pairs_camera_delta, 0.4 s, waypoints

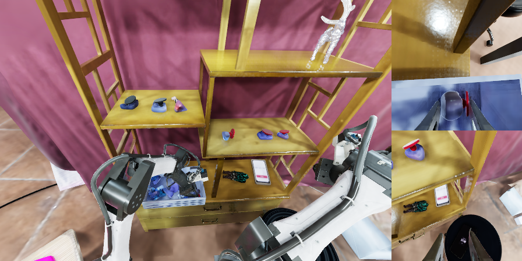R 395 121 475, 24 6 97, 94 24 -24, 29. L 0 299 738, 57 70 42, 10 45 -89, 34. Camera 724, 3 -78 -63

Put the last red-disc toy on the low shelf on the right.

R: position x=+0 y=+0 z=+0 grip=+1 | L: position x=-5 y=-63 z=-38 rotation rx=+4.7 ry=+1.0 rz=-1.4 grip=-3
